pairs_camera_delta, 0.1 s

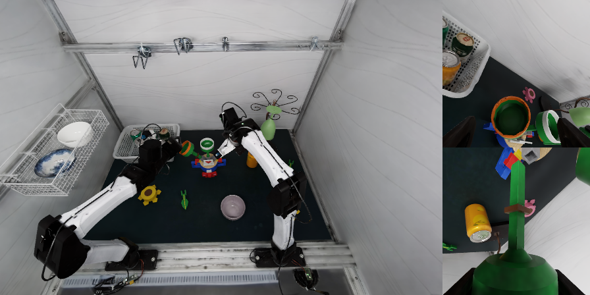R 68 -25 841, 5 10 99, -63 -77 12, 75. L -221 -14 800, 15 -49 86, 76 -49 -41, 87. Camera 882, 0 -65 -76

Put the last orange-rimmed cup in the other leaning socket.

R: position x=-11 y=-5 z=+20 rotation rx=+2.0 ry=+0.9 rz=+1.9 grip=-40 | L: position x=+5 y=+16 z=+22 rotation rx=-17.0 ry=+4.9 rz=+21.2 grip=+1
